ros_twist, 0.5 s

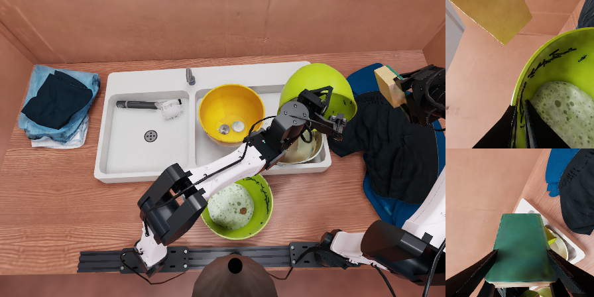R 339 -371 372, 73 16 -67, -54 -47 -70, 55. L 380 -237 312, 69 -73 -3, -7 -3 -100, 7. Camera 3 19 887, 38 2 -93, -3 -100 -4

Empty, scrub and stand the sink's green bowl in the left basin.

right_twist: {linear: {x: 0.000, y: 0.000, z: 0.000}, angular: {x: 0.00, y: 0.00, z: 0.00}}
right_gripper: {position: 0.014}
left_twist: {linear: {x: -0.104, y: 0.015, z: -0.021}, angular: {x: -0.03, y: -0.54, z: -0.23}}
left_gripper: {position: 0.000}
